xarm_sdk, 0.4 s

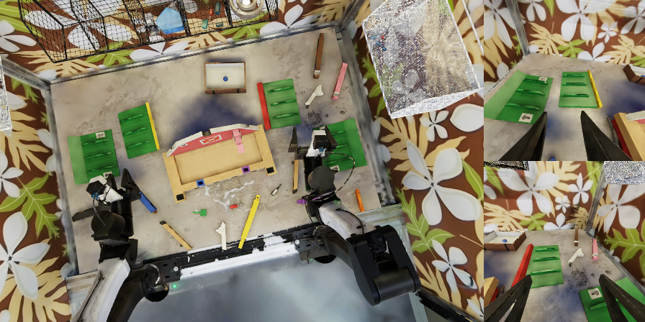R 355 -316 124, 96 -21 -19, -20 -98 6, 93. L 346 304 119, 94 8 -33, 11 -99 10, 48. Camera 248 -70 867, 8 -2 -100, -21 -98 0
right.set_servo_cartesian([355.4, -316.3, 123.8, 162.4, -78.4, 5.7])
right.set_gripper_position(850)
left.set_servo_cartesian([346.1, 304.0, 118.8, 164.0, -69.8, 21.6])
left.set_gripper_position(438)

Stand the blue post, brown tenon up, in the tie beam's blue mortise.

left.set_servo_cartesian([335.4, 303.9, 108.2, 168.0, -53.8, 21.7])
left.set_gripper_position(435)
